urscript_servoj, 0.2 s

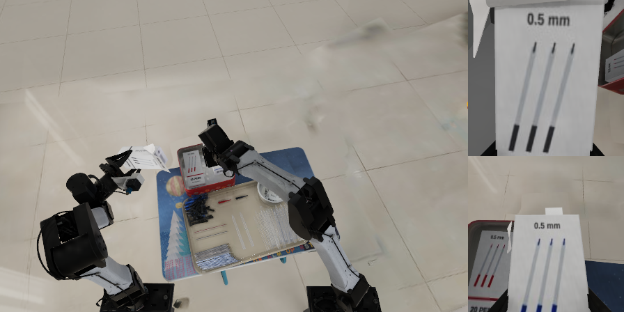R joints 46 134 120 -38 18 21, 454 86 132, 63 21 -74, 32 -95 0, 61. L joints 29 92 29 60 61 70, 379 348 187, 84 -54 -2, -22 -31 -93, 62. Camera -124 13 966, 56 1 -83, 2 -100 0
servoj([0.8017, 2.3348, 2.0977, -0.6667, 0.3194, 0.3638]) # right
rq_move(89) # right
servoj([0.4976, 1.6122, 0.5142, 1.0482, 1.0685, 1.2227]) # left
rq_move(89) # left

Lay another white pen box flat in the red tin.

servoj([0.8155, 2.3569, 2.1600, -0.6848, 0.3626, 0.3836]) # right
rq_move(197) # right
rq_move(199) # left
